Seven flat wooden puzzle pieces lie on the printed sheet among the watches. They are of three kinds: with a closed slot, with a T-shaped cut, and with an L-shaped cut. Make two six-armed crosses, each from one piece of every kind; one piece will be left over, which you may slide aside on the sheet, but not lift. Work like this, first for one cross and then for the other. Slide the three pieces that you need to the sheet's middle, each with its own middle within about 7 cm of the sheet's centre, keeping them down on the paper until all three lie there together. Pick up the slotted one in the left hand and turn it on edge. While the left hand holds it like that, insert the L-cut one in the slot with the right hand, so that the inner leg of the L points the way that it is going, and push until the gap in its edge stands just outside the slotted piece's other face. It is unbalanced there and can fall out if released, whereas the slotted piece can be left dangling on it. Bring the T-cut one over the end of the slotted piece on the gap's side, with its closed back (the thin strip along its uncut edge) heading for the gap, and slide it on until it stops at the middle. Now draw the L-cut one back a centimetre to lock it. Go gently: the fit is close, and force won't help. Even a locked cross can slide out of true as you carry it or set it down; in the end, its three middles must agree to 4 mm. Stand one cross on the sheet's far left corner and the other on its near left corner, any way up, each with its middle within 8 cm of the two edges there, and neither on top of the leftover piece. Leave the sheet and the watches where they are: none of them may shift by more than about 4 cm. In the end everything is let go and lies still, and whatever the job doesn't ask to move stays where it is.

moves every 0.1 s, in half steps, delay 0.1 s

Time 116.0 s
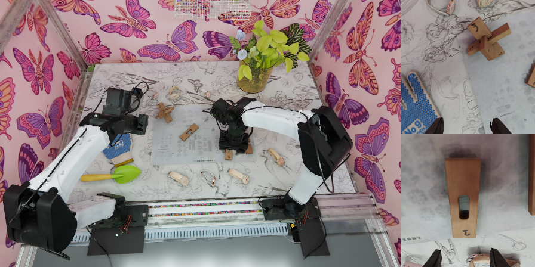C561 R532696336499599490599499485045 L448672356514582556597500476045

L493508489
L493506491
L493506491
L493506491
L493504493
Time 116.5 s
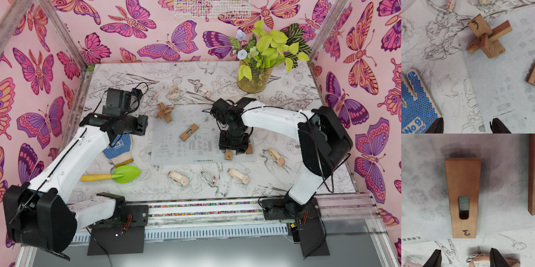C561 R532696336499599490599499485045 L448672355513583555597500476045

L496502496
hold
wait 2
R498514500
R496524498
R494532499
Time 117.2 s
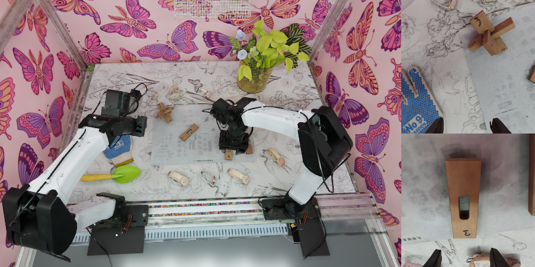C561 R531696336499600490599500485045 L447673354513583554597500477045

R498540496
R501540494
R503538492
R503534492
R503536492
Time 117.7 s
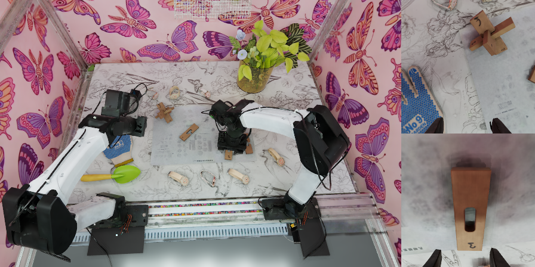C561 R530700337498600492599501485045 L447673354513583554597500477045

R505536492
R505532490496502496500
R505526490
R505520490
R505520490496502496500
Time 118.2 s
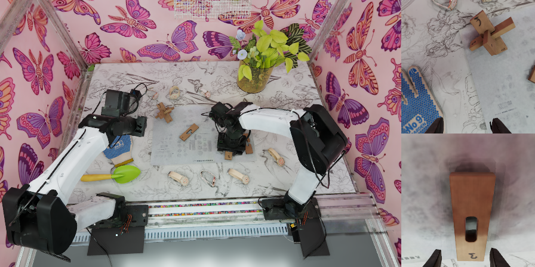C561 R530702337498600492599501485045 L447673354513583554597500477045

R507520489495502494500
R507520487495500494500
R507516489496500496500
R503508492
hold
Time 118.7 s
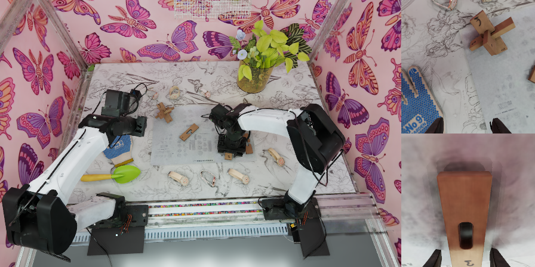C561 R531705336499600490599499484045 L447673354513583554597500477045

hold
hold
hold
hold
hold
R500500500500500500470
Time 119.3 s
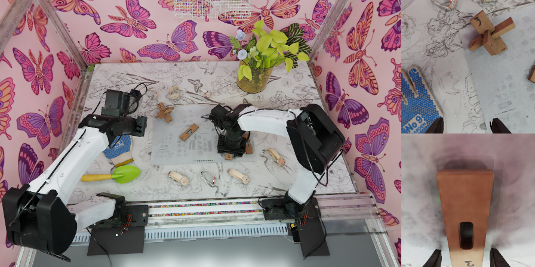C561 R531705336499600490599499484045 L447673354513583554597500477045

R500500500500500500470
R500500500500500500483
R500500500500500500489
R500500500500500500489
R500500500500500500489
R469498509496512500490
R437494518490524501490
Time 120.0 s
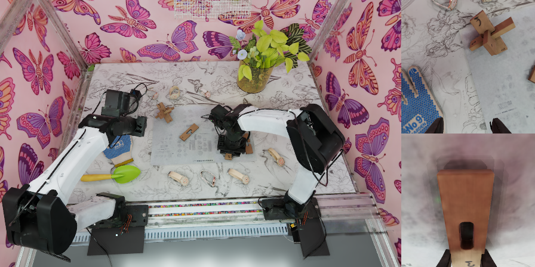C561 R531705336499600490599499484027 L447673354513583554597500477045

R396494531492544503490
R373494535494558505490
R372494531494570503490
R380494531494576501490
R410496524496572498490
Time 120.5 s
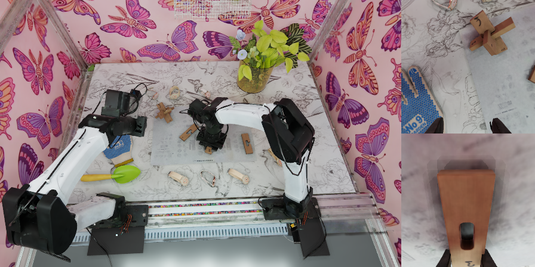C561 R512705342495599490593501463027 L447673354513583554597500477045

R439498517497564494490
R472498504495544494490
R492498501495528494490
R504500500497516494490
R504498500498508496490
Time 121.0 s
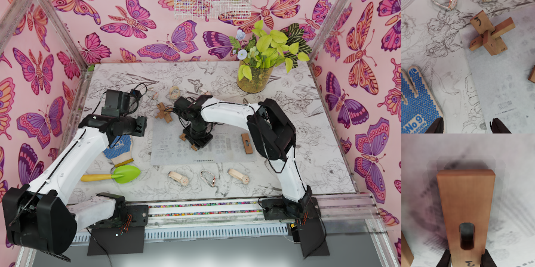C561 R498705346492599492575500434027 L447673354513583554597500477045

hold
hold
hold
hold
hold
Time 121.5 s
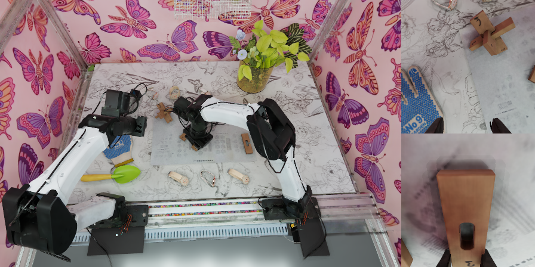C561 R498705346493599491574499432027 L447673354513583554597500477045

hold
hold
hold
R500500502500500500520
R500500502500500500520
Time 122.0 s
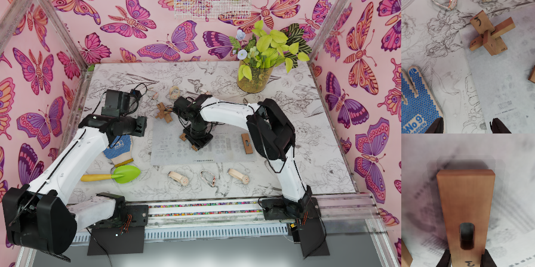C561 R498705346494599491574498432027 L447673354513583554597500477045

R502500502500500500514
R502502502
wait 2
R502474502
R502446502
R506436501502498500500
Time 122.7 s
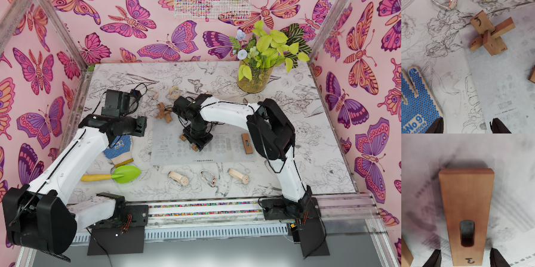C561 R498704346494599491574498432046 L447673354513583554597500477045

R512438501504496498500
R557442505513478493500 L552512516502522498500
R590432516525462490500 L603524529506544495500
R623424523535444487500 L646534541508562495500
R638422534543436486500 L663530548511572493500
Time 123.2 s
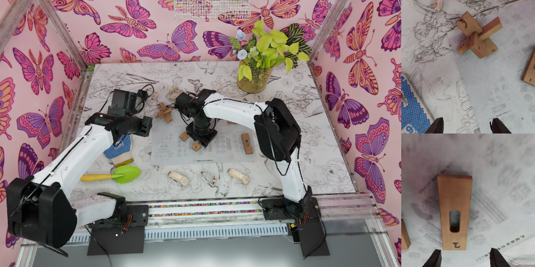C561 R506697346500600495580497440046 L454676356519583552594500466045

R640428542547430486500 L665520554515574491500
R634436544549426486500 L668506561519576486500
R629438549553424491500 L674498565523576484500
R625440551556422495500 L676500561521578482500
R621438554558422499500 L677504553517580482500
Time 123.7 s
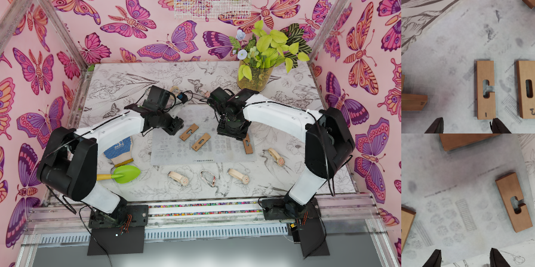C561 R532687350507599516596498471046 L481686363540583540573498432045

R615434556560420503500 L677508549515582483500
R610434559560418503500 L674510543512582481500
R603434555561416505500 L674514535508582481500
R552448544547430504500 L669520525505584484500
R503462532534446503500 L664528516503584488500
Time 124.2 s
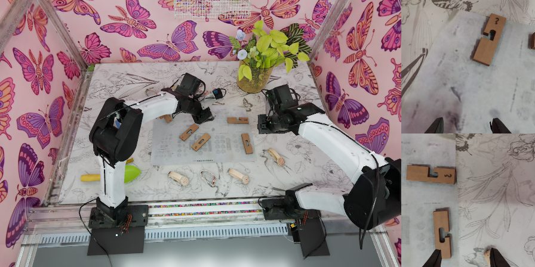C561 R566677356495589544600501509046 L517691378563575519530499405045

R466474523522458504500 L610522492499562492500
R467482517517474507500 L552518469494540497500
R475484514515484507500 L508510457488522501500
R479486512513488507500 L504500472492514499500
R483486512513492507500 L504496482494510499500
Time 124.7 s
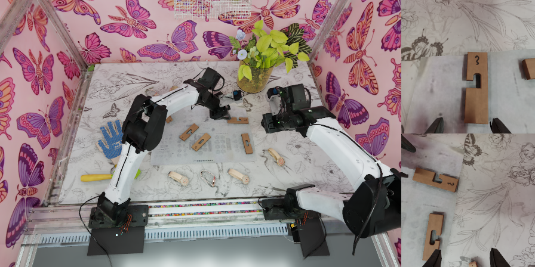C561 R566675358487586549596499527046 L534695380569573501501501400045

R489486507510496505500 L507494487496508496500
R494488505506498503500 L507496491496504496500
R498492502 L505502493
L504506496
L502506498
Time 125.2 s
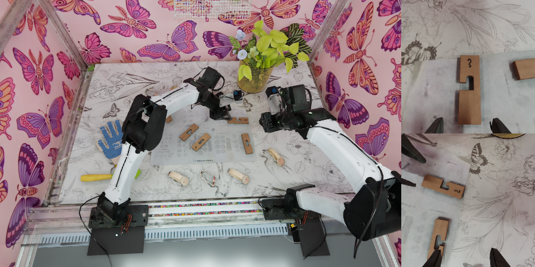C561 R564674360483583553595500530046 L535693378570572498498499400045

L500506500
L500504500
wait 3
L502514502
L504526502
L504532502
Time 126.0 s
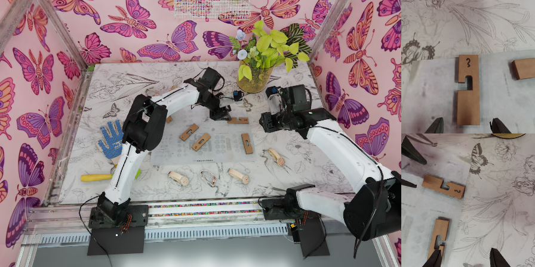C561 R564674360483583553595500530046 L535694378570571497498498400045

L504534500
L502530498
L502528498
L502526498
L502528496
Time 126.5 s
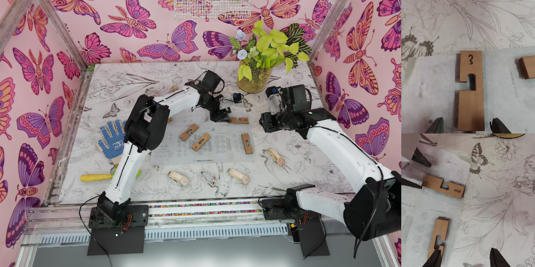C561 R564674359483583553595500530046 L535698378570571497498498400045

L500530496
L500524496
L500518496
L500512496
L500510496
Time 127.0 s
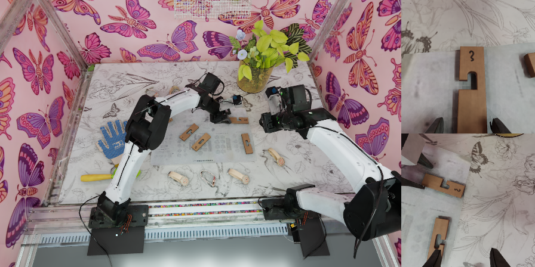C561 R564674359483584552595500530046 L535701379570571498498498400045

L499510494
L499510494
L500510496
hold
hold
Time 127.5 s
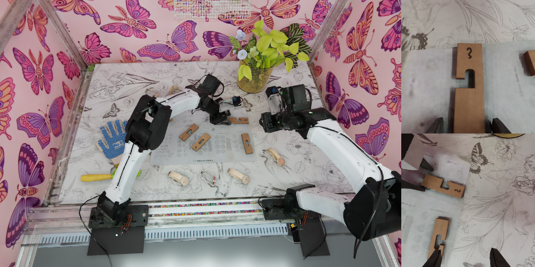C561 R564674359483583552595500530046 L535702378570571497498498400045

hold
hold
hold
L498502500500500502469
L498502500500500502469
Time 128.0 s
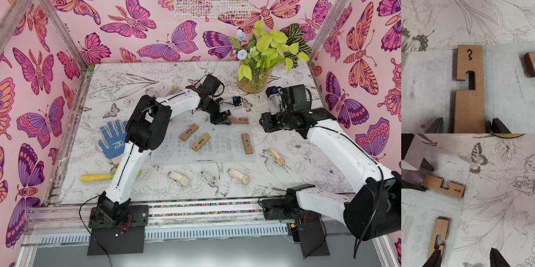C561 R564674359483583552595500530046 L535702378570571497498498400045

L500502500500500502483
L500500500500500502488
L500500500500500502488
L498500500500500502488
L491498491501490506490
L484496481501478510490
L473496470499460510490
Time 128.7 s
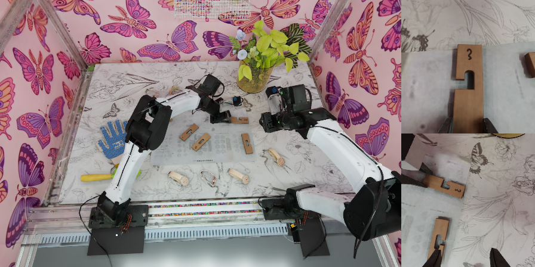C561 R564674359483583552595500530046 L535702378570571499500499400027

L464496461499448510490
L458496460499434506490
L457496466500424504490
L457496468500412502490
L455496470500406500490
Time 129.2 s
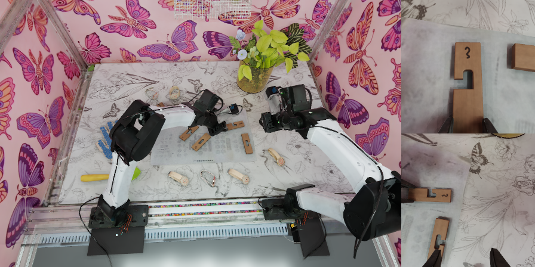C561 R564674359483583552595500530046 L530702368565574517526499403027

L453496472500398500490
L450496474500394500490
L448496476500390500490
L442496479500386502490
L438498483500386502490
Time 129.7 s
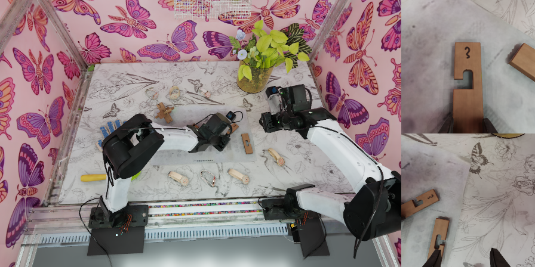C561 R564674359483583552595500530046 L528702358547574547571500429027

L438498483500388502490
L445498487500394502490
L449498494502398504490
L450498498504406504490
L449498496503414506490
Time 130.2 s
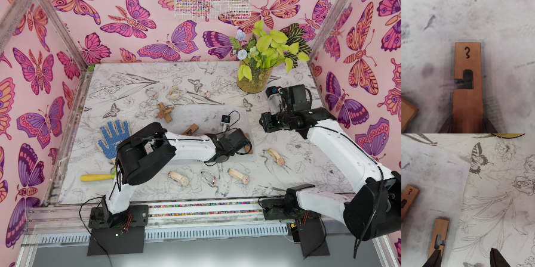C561 R564674359483583552595500530046 L525702353510575565599499487027

L449500496507428507490
L453502496509438509490
L455502494507456511490
L459500496505472512490
L463500495501484510490
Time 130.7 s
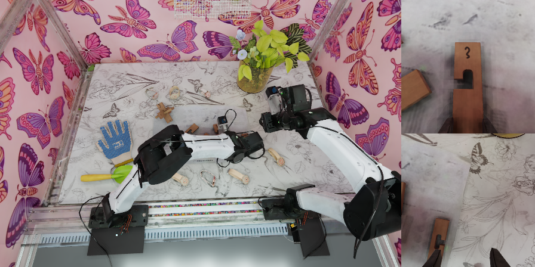C561 R564674359483583552595500530046 L524702353487573567597497522027

L468500497501492510490
L476500498501494510490
L478500500501496510490
L480500502501498508490
L488500503
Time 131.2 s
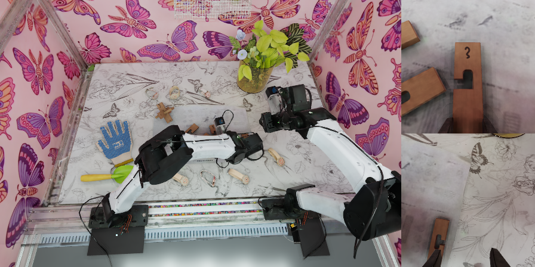C561 R564674359483584552595500530046 L521702352481572566596499529027

L492500501
L496500500
hold
hold
hold
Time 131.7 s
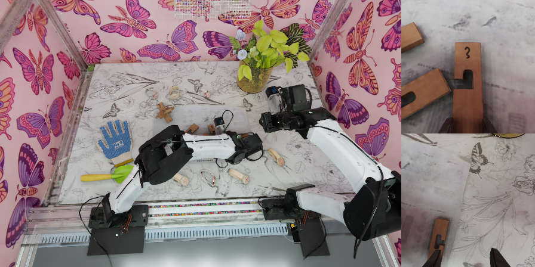C561 R564674359483584552595500530046 L520702352480572566596501529027

hold
hold
hold
hold
L502500500500500500519
L502500500500500500519
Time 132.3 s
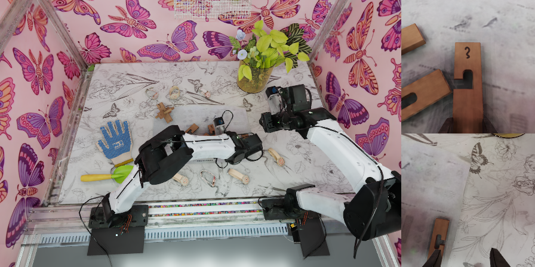C561 R564674359483584552595500530046 L520702352479572567596501529029

L502500500500500498515
hold
hold
L504498502
L504470502
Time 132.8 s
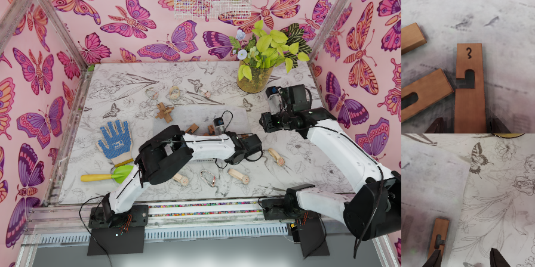C561 R564674359483584552595500530046 L519703352479572567596502529045

L504442502
L502432500500502498500
L502426502500506496500
L486436495499526494500
L471448492497546494500
L459462490495564494500
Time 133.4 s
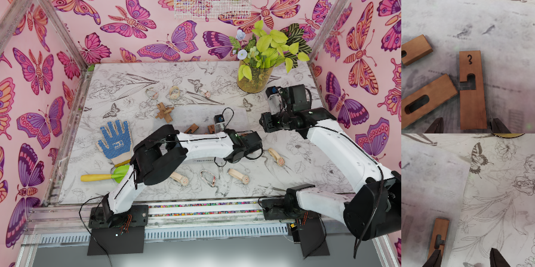C561 R564674359483584552595500530046 L517697351481572567597505522045

L472466498497574488500
R455522494506500501500 L486466503497582484500
R412542486510500503500 L496466502498586482500
R378564479514500505500 L502464502500590482500
R378574479514506505500 L502466498501592484500
